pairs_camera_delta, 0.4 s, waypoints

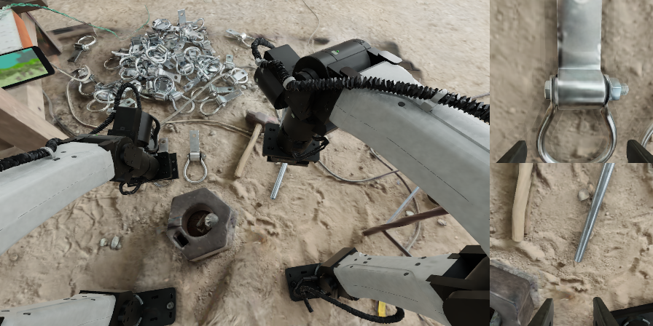R 83 -9 446, -3 35 94, 99 13 -1, 32. L -234 27 558, -5 18 98, 98 -17 8, 79. Camera 570, 6 -46 -89

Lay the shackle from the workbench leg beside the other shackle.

R: position x=+0 y=+0 z=+0 grip=+1 | L: position x=-3 y=-12 z=-36 rotation rx=-0.9 ry=+0.5 rz=-0.2 grip=+1
